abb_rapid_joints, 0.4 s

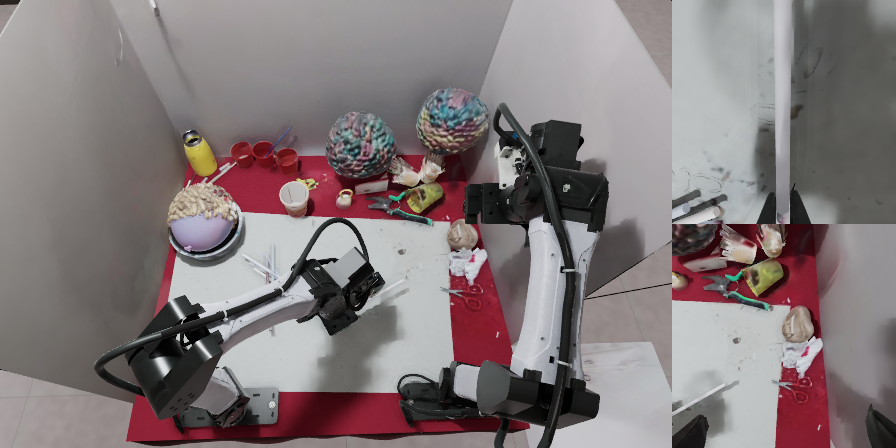R joints -14 78 100 -84 -5 -11, 281 -279 307, 48 -1 -88, -2 -100 0, 92. L joints -53 87 53 -46 3 10, 171 -1 55, 8 -17 -98, -88 -47 1, 7. Camera -96 5 931, 49 -1 -87, -3 -100 -1
T_ROB_R: MoveAbsJ [-14.0,78.4,99.7,-83.6,-5.4,-10.6], vmax, fine, tool0;
T_ROB_R: g_MoveTo 91.8;
T_ROB_L: MoveAbsJ [-52.7,87.1,53.3,-46.0,2.7,9.9], vmax, fine, tool0;
T_ROB_L: g_MoveTo 6.8;

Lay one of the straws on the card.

T_ROB_L: MoveAbsJ [-50.3,90.7,51.6,-43.1,8.4,43.4], vmax, fine, tool0;
T_ROB_L: g_MoveTo 0.8;
